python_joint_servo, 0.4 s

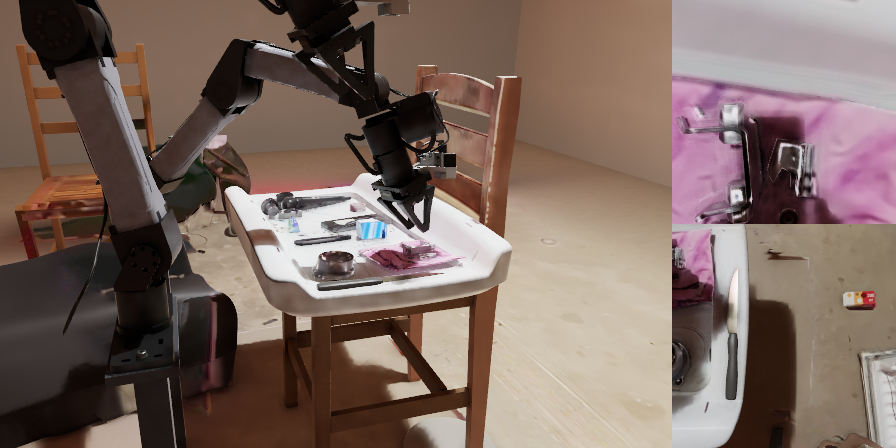R joints -12 76 100 -85 -5 -11, 272 -268 323, 48 0 -88, 0 -100 -1, 92. L joints -37 137 124 -57 -10 -46, 455 -77 79, 37 -5 -93, 15 -98 12, 40. Camera 56 -914 345, 27 92 -28, 96 -29 -1
right.servo_j([-0.212, 1.324, 1.739, -1.481, -0.094, -0.185])
right.gripper.move(0.092)
left.servo_j([-0.650, 2.397, 2.161, -0.990, -0.178, -0.803])
left.gripper.move(0.040)

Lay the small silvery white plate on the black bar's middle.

left.servo_j([-0.678, 2.443, 2.220, -0.980, -0.211, -0.865])
left.gripper.move(0.039)
